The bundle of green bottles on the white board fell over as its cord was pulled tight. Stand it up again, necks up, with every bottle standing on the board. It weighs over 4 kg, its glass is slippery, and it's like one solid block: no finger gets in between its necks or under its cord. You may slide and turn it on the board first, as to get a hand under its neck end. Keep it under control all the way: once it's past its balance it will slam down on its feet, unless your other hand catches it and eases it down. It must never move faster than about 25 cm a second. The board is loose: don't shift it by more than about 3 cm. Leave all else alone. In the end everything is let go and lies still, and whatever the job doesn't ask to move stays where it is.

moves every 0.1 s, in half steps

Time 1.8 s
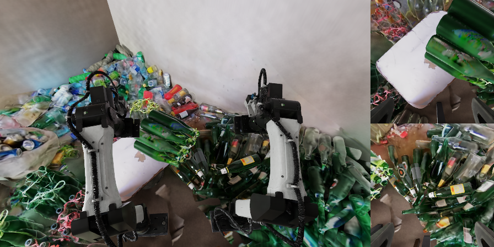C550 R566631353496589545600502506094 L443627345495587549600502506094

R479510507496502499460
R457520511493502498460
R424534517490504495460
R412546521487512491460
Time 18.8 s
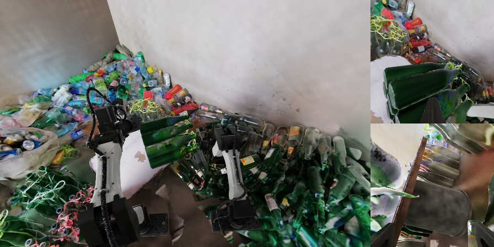C550 R505718392403510523518591536093 L452636370531546583586449496000

R486416515533492505500
R486416515533492505500
R486416515535492506500
R486416515535492506500
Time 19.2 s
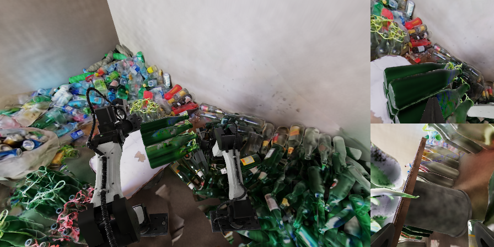C550 R505718392403510524519592535093 L452636370531546583586449496000

R486418515535490506500
R487420512535490506500
R486428510533490505500
R485432507533490505500
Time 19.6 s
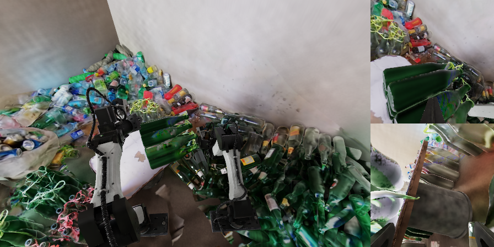C550 R505716393404510525519591536093 L452636370531546583586449496000

R487434506533490505500
R487436506533490505500
R487444504531490505500
R487452500528490504500
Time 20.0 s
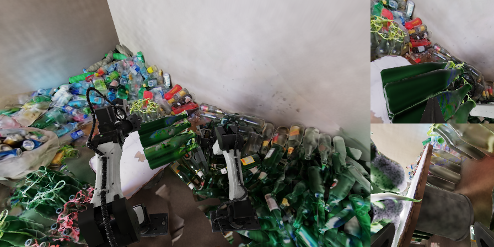C550 R505713394404509525519590538093 L452636370531546583586449496000

R487460500526490504500
R489460499526490504500
R489462499525490505500
R489466497522490504500
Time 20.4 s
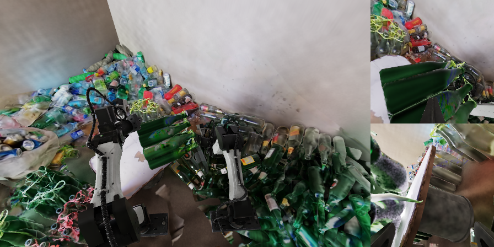C550 R504711395403508524518589542093 L452636369531546583586449496000

R491472497518492503500
R492482496513494502500
R494492495511496501500
R497502497
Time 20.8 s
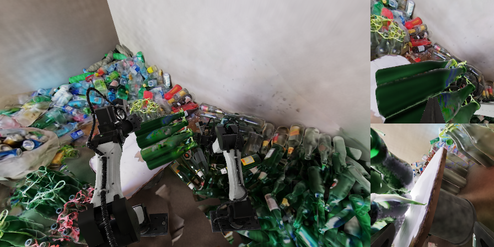C550 R503707395402505520514586549093 L452636369531546583586449496000

R499510496
R499512498
R499512498
R499514498
R499514498
R499514498
R499514498
R499514498
R494504495499504496500
R492494494498504494500
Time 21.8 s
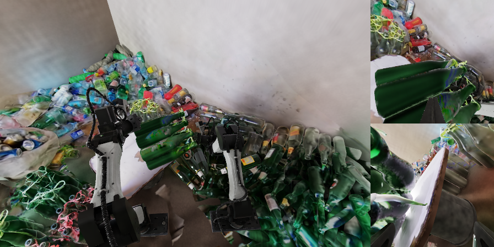C550 R503705395402504520514585551093 L452636369531546583586449496000

R489492493498504492500
R491500490491506492500
R495520489485508492500
R503546489474512491500
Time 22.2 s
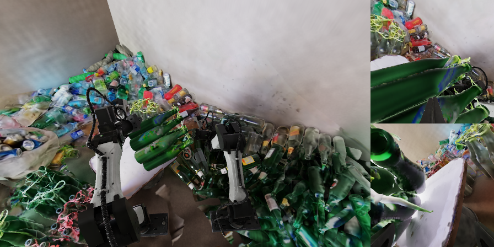C550 R499694395401502516511576564093 L452636369531546583586449496000

R511566488464514492500
R513574488460516492500
R514574490460516492500
R511568488460516492500
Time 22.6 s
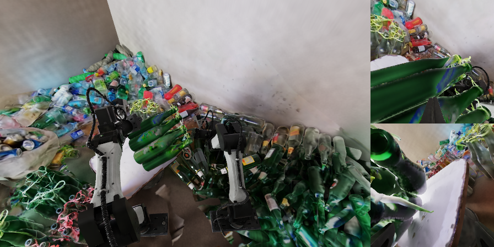C550 R499693395401502516512577563093 L452636369531546583586449496000

R509564489464514490500
R507558489464514490500
R507560489466514492500
R508564491466514492500
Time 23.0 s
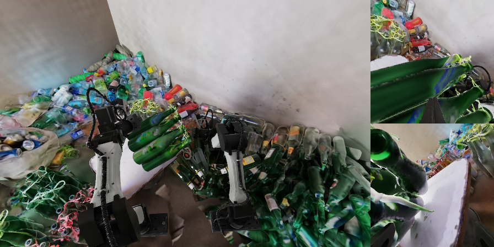C550 R499691394401503516512577562093 L452636369531546583586449496000

R510572493466514492500
R515578493464516492500
R515582493462516493500
R515582493462516493500
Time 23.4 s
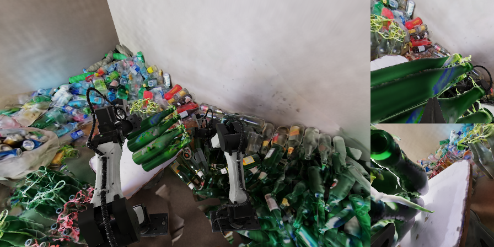C550 R498690394401503516513577563093 L452636369531546583586449496000

R515580493464514492500
R511576495465512494500
R511574495465512494500
R511574495465512494500
R511574495467512494500
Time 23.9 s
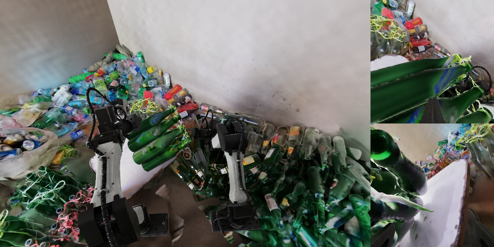C550 R499691394402504518514578561093 L452636369531546583586449496000

R509570495467510494500
R506566494469508495500
R506564494471508494500
R505562494471508494500
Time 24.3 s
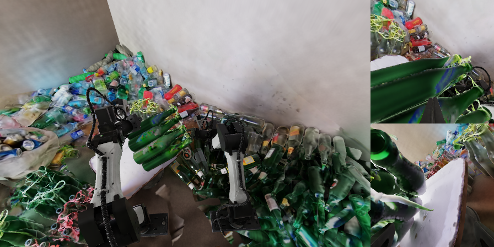C550 R499692394402505519515579560093 L452636369531546583586449496000

R505562494471508494500
R505562494474508496500
R505560494474508496500
R505560494474508496500
R505560494474508496500
R505560494474508496500
R505560494474508496500
R505560494474508496500
R505560494474508496500
R505560494474508496500
R505560494475508495500
R500500500500500500500
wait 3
R497498497495502497500
R492494494491502497500
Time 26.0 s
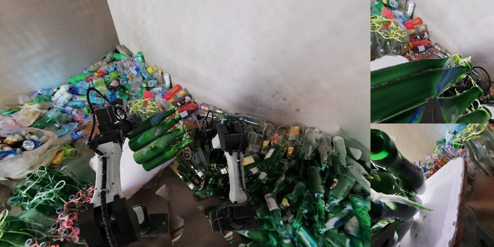C550 R499692394402505519515579559093 L452636369531546583586449496000

R487488491488504495500
R484486490485504492500
R481492487482506491500
R479502488478508490500
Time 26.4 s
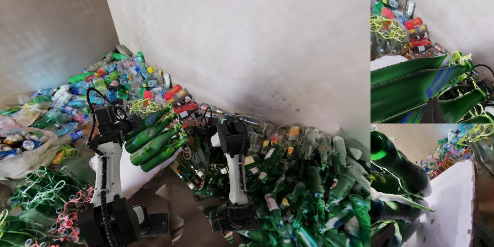C550 R496684392402506517515579560093 L452636369531546583586449496000

R481518487474510489500
R484538488467512487500
R488554489464514486500
R491568492462514485500
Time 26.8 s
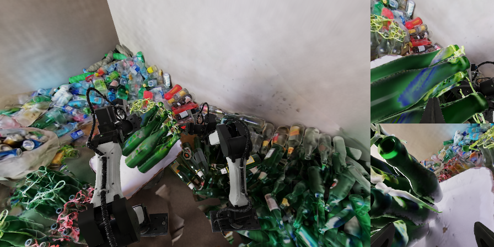C550 R490674390401505515514576564093 L452636369531546583586449496000

R496582495460516485500
R499594498457518484500
R506604505452520481500
R511608507450522480500
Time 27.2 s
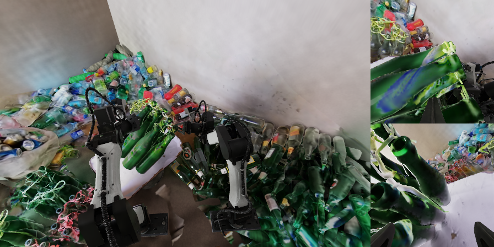C550 R487670387401504513511574566093 L451636369529546584586450497000

R509608510450524480500 L507504502
R507602508452524479500 L507506502
R502598508456522478500 L504506501
R500594508456522480500 L506506500
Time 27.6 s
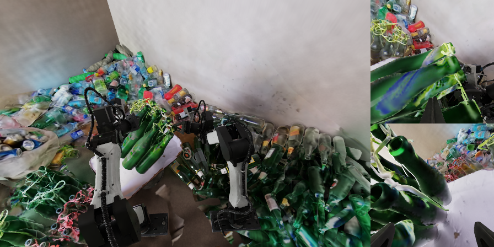C550 R486669387401506514513576563093 L450635370528545585587451497000

R498590507458522479500 L508508500497504497500
R498588507460520479500 L510510499494504495500
R495584506462520478500 L512512498494506495500
R494582506464520480500 L513514496494506494500
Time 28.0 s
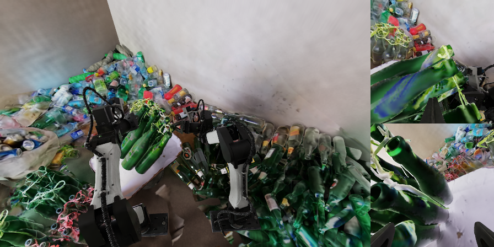C550 R485668386401508515516578561093 L449634370526544586587452498000

R491580505464520480500 L513516494492506494500
R489576505467518481500 L512518492492508494500
R487574504467518481500 L511520488491508492500
R487572504469518480500 L510524486489510491500
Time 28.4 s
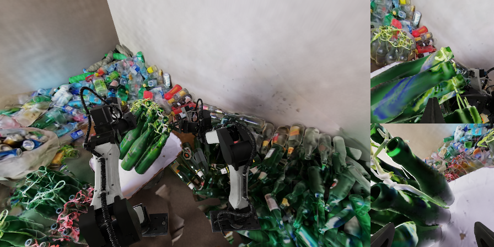C550 R483667385402510516517578560093 L446633370524543587588452500000

R484572503469516480500 L509528482489512491500
R484570503469516480500 L512534479486516490500
R486572502469516480500 L516536478486518488500
R489574504467514481500 L521540479485520484500
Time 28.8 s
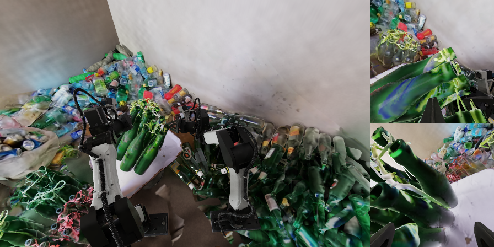C550 R480664384402511517519578560093 L441633369520543588589455502000

R494578506467514481500 L530540480484522482500
R497582509467514481500 L538542480483524480500
R497584511464514480500 L542544479481524479500
R498588513464514480500 L544544480481524479500
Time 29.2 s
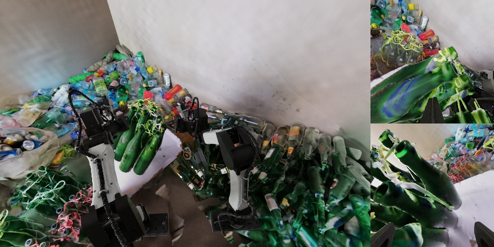C550 R478662382402511517519577561093 L438633368519543588590456503000

R498588513464514480500 L545546478480524477500
R498588513466516479500 L547548477480526475500
R501590516464516480500 L552546478482526474500
R503594518464516480500 L557544480482526474500
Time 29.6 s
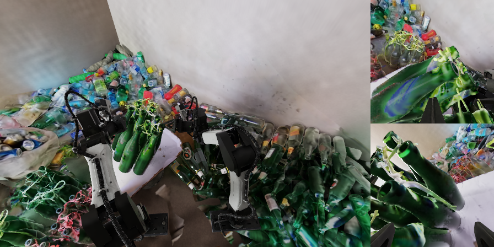C550 R476660381402511516519577561093 L435634367517543588590457503000

R508596520464516480500 L561544481481526472500
R509600522464516480500 L564544482481526472500
R509600522464516480500 L564544482481526472500
R509600522464516480500 L566544482481526472500
R508598520464516480500 L566544482481526472500
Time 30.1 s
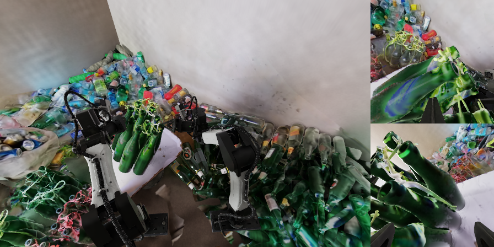C550 R476660381402511516519578560093 L435634367517543588590457504000

R510596520466516479500 L566544482481526472500
R510594518467516481500 L566544482481526472500
R511592515469514482500 L566544482481526472500
R514582510472512485500 L564544482482526474500
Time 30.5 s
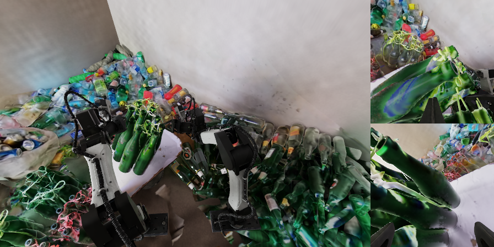C550 R475666383403517518524580554093 L436634367520543588590456501000

R517560507479508488500 L559544482480524475500
R519534507487506493500 L553546482480520477500
R518518503492504496500 L545546482479516479500
R513508502 L536546481478512484500
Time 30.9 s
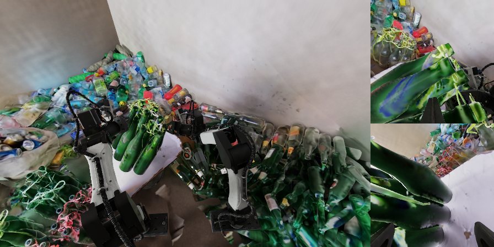C550 R476672384405522520529583548093 L440634367527542587588452495000

R510506499 L530544482478510484500
R506502498 L522544483479506486500
R500500494 L516542485480502489500
R496496493 L510538484481500491500
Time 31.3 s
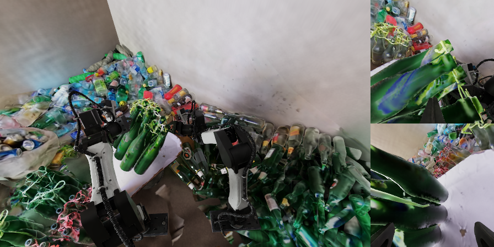C550 R478673385405524521531583546093 L442635367532542585586450492000

R493494492 L506536486483498493500
R491494492 L504536486483498493500
R491492492 L504536486483498493500
R493494492 L504536486483498493500
R493494492 L504536486483498493500
R493494492 L504536486483498493500
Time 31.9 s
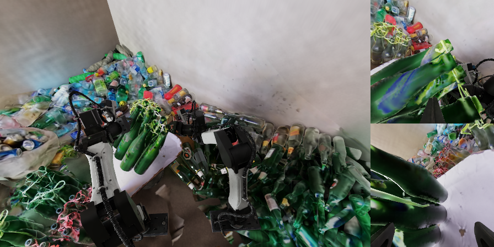C550 R478673385405523522531583546093 L443635367532542585586449492000

R491494492 L504536486483498493500
R493494492 L504536486483498493500
R493494492 L504536486483498493500
R493494492 L504536486483498493500
R491490492 L500538485483498493500
R487488491 L497538482483498493500
R484486490 L491542478482500491500
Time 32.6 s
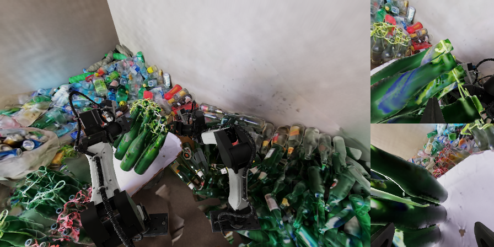C550 R478673385405523522531583546093 L442635367533542585586449492000

R479482488 L486544475480500489500
R477478486500496500500 L481546472480500489500
R477476488 L481546472480500489500
R480474489 L482548470479500488500
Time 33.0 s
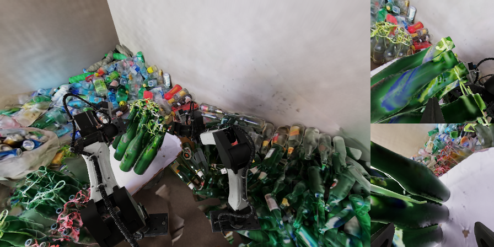C550 R476673383405523520530583547093 L439636365533542584586449492000

R483470493 L484548469479502486500
R489470497499500498500 L488550468479502486500
R492468502 L492550469480504483500
R498468507 L494550468480504483500
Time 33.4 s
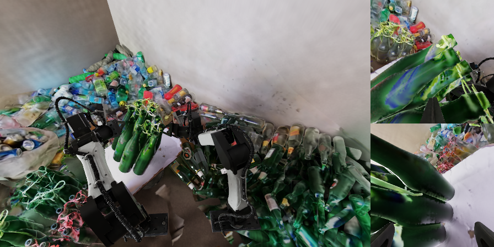C550 R473673380404524517529583547093 L434637363533542584585449492000

R504466511501506497500 L497550470480504481500
R507466515501506497500 L499548469480504483500
R509464516501508497500 L497546470480504483500
R514464519501508497500 L497544470482504483500
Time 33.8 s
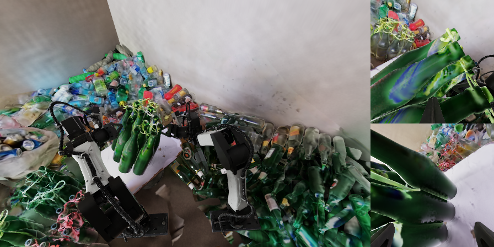C550 R472673379404524516528583547093 L431639361536542583584446491000

R521464521501510497500 L496542472483504484500
R532464522501510497500 L496540472485502486500
R543464522501510497500 L494538475485502486500
R555466523501512497500 L492538475486502488500
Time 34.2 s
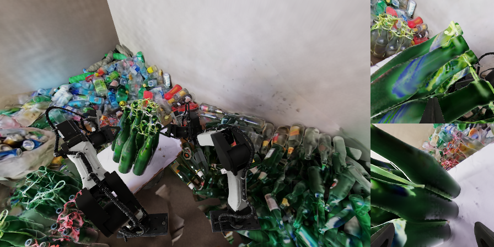C550 R471671378404523514526584548093 L428641359539541582581443490000

R568472525501514497500 L491536478486502488500
R579482524501514496500 L491536478486500490500
R590492527498516494500 L493536477486500490500
R592496526498518492500 L495536476486500488500
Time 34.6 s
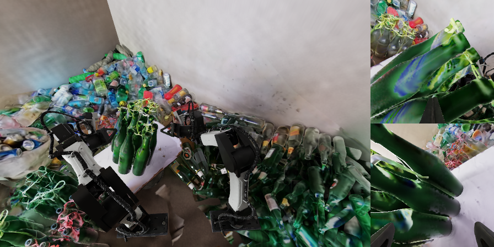C550 R476668377403521513524583550093 L425643358540540583581442489000

R591496522496518493500 L497536478488502487500
R588496519496516493500 L498536480488502487500
R586496520496516493500 L493534479486502490500
R579500519496516493500 L490534480487500491500
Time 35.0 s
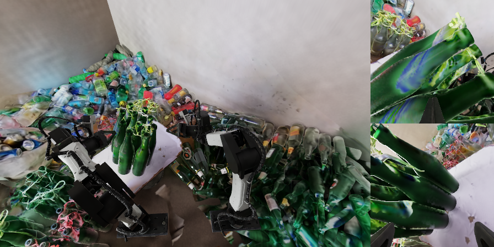C550 R483668377403520513524583551093 L423645356544537582577438487000

R574502517495516491500 L488532481487500493500
R566502517493516492500 L486534481488498495500
R560500519493516492500 L485534484489498497500
R554502519494516494500 L485536486489498497500
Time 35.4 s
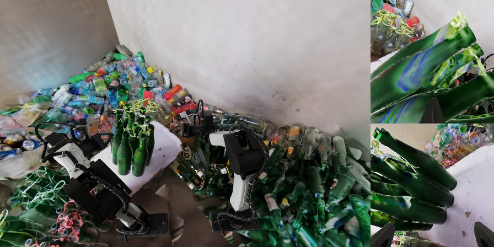C550 R487667376403520513524582551093 L420647354545534582575435486000

R550502520494516494500 L488536487487500498500
R548502521494516494500 L488536489487500500500
R547500523496518493500 L489536491487500500500
R547500523496518493500 L487534493487500504500
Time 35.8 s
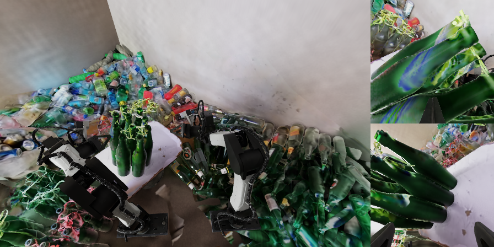C550 R487668376403520512524583551093 L417649353545533583573433486000

R545500524493518492500 L486532494486498509500
R538502522494516494500 L480528496488498514500
R524506516494512494500 L474526498487496519500
R509512510494508494500 L464526499489494524500
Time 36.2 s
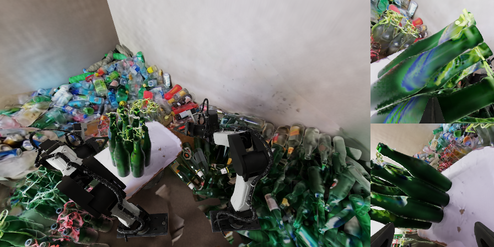C550 R492667378404522517528583549093 L414651352542535584575435489000

R504510505496506495500 L456522499488492529500
R502504506 L446516500490492530500
R501498504 L440508502495494531500
R499496503 L444496501501498525500
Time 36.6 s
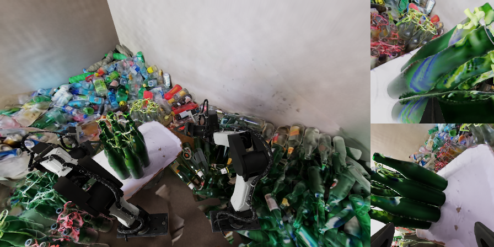C550 R493668379405525519531583546093 L405656349532546583582443500000

R498496501 L456482501505502517500
R498496501 L456474499509502516500
R498496501 L455472497510500518500
R498496501 L448472493510498520500
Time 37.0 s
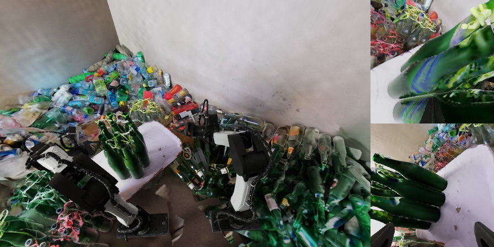C550 R493668379405525519531583546093 L405657350537546581581442497000

R498496501 L445470492508496520500
R498496501 L440470489508494520500
R498496501 L435470487509492522500
R498496501 L433470487511492522500
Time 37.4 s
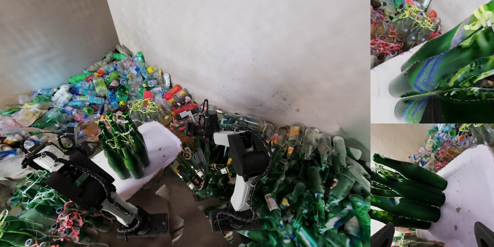C550 R493668379405525519531583546093 L403657349538546580580441496000

R498496501 L433470487511492522500
R498496501 L436472488509492522500
R498496501 L443472491510492524500
R498496501 L447472491510492524500
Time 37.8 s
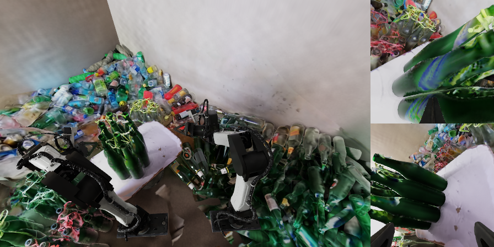C550 R493668379405525519531583547093 L401657348538545581580440495000

L450472493510492524500
L450472493509492522500
L448472493509492522500
L448472493509492522500
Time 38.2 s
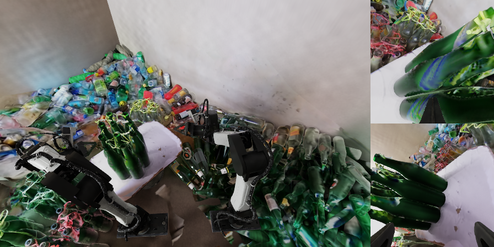C550 R493668379405524520531583547093 L399655348536545582582442496000

L455478495507494521500
L473490500505496515500
L484496503504498511500
L490500503502500508500
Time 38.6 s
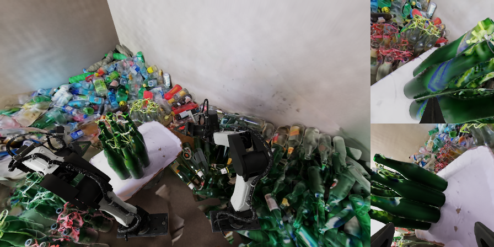C550 R493668379405524520531583547093 L395653348532545584585448496000

L494500500
hold
hold
L494488487
L490474474
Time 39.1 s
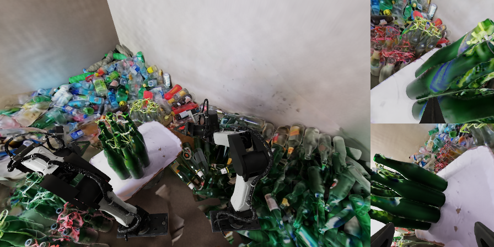C550 R493668379405524520531583547093 L393652347530545584587450495000

L487458458497500499540
L494454447496500495540
L504460446495502489540
L511466448493504485540
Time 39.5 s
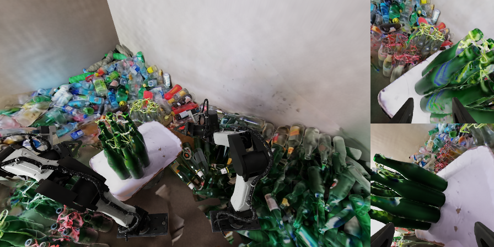C550 R493668379405524520531583547093 L388643340526545586589455496056

L519482467493504483540
L525496480493504483529
L529504491493504483513
L524506495493504485505
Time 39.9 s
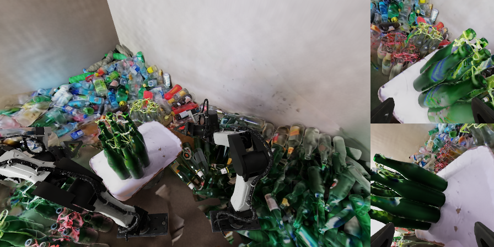C550 R493668379405524520531583547093 L388641337528545585589454496094

L519506494494502487500
L516506497495502489500
L513506496495502491500
L510506497496502493500
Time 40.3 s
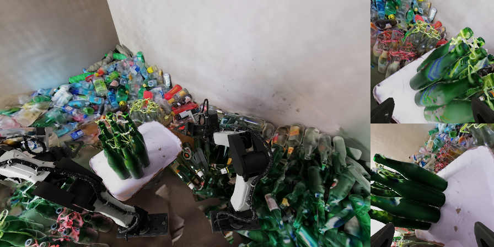C550 R493668379405524520531583547093 L390641337530545584587450496094

L506506498496502495500
L502504499
hold
hold
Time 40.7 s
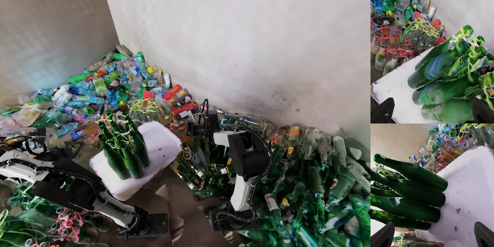C550 R493668379405524520531583547094 L390642336531545584586449496094

hold
hold
hold
hold
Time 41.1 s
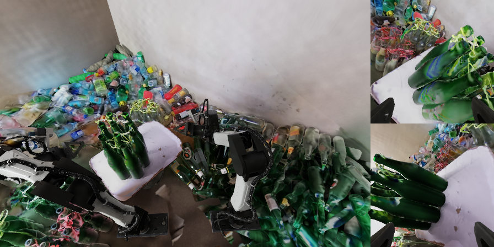C550 R493668379405524520531583547094 L390642336531545583586449496094

hold
hold
hold
hold
